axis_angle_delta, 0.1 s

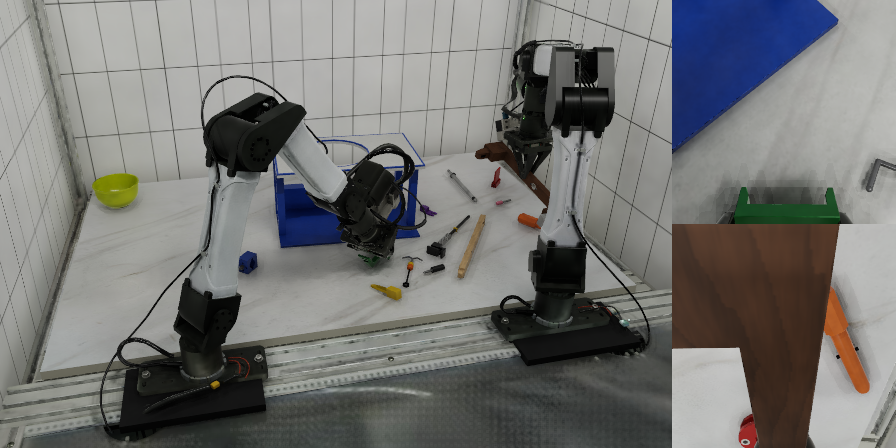R 308 -400 147, 0 0 -100, 14 -99 0, 12. L 272 -68 25, 47 -46 -76, -71 -70 -1, 41. Camera -759 259 685, 85 -19 -49, -22 -98 0

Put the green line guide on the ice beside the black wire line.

right position: 0.0 0.0 0.0; gripper: 0.0
left position: 0.0 -0.5 0.2; rotation: -0.91 -0.27 -0.31 1.6; gripper: 0.0
